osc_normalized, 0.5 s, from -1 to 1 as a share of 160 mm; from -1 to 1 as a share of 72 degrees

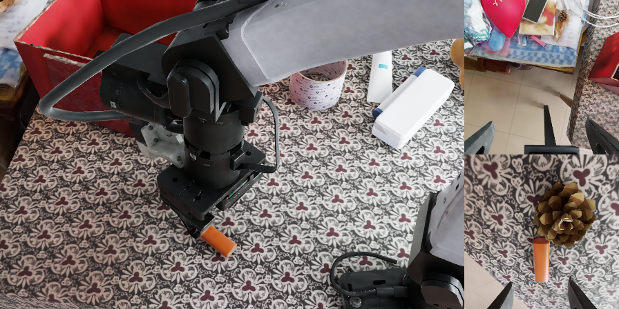R 101 -68 53, -7 6 -100, 69 -71 -9, 51. L 270 356 302, 47 2 -88, 1 -100 -1, 92. Camera -170 -71 555, 58 -5 -82, -9 -100 0

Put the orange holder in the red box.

[-0.001, 0.004, -0.033, 0.000, 0.000, -0.002, -0.09, 0.000, 0.000, 0.000, 0.000, 0.000, 0.000, -1.00]
